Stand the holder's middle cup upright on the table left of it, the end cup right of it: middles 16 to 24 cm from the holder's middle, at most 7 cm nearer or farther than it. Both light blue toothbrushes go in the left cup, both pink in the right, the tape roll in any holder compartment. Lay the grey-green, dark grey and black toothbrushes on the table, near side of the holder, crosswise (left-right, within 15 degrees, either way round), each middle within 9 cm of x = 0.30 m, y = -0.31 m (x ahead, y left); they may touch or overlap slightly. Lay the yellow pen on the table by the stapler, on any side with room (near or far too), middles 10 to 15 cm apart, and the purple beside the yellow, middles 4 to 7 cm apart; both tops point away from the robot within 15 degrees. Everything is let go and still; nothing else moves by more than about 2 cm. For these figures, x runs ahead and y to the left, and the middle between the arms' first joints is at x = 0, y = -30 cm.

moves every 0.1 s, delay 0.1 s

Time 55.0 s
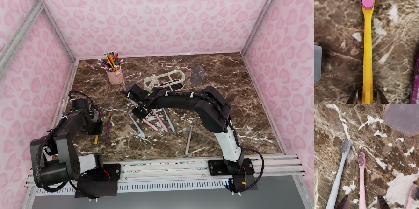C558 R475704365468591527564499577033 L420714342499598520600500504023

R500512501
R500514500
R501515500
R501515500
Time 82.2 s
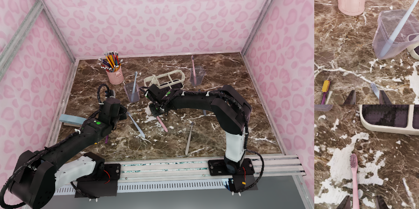C558 R498705371480589540588499547031 L451691366502562579598484511028

R494504496496500499500 L498494500500496500500
R495501496 L498494501500496500500
R496498497 L498493501501497500500
R496496497 L499492501
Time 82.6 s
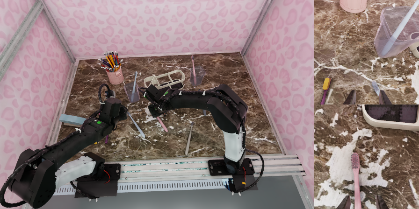C558 R497708371481591537588499547031 L451692366500563577598484512028

R496495498 L499491501
R496495498 L499491501
R496495498 L499491501
R496495498 L499491501
R496495498 L499491501
R496495498 L499492501
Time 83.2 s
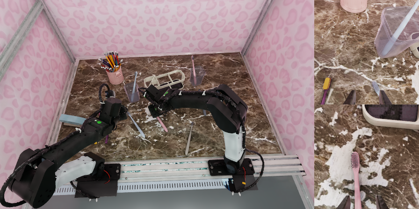C558 R497708370481591536588499547031 L451691366500563577598484513028

R496495499 L499494500
R498497499 L499496500
L500498500
hold
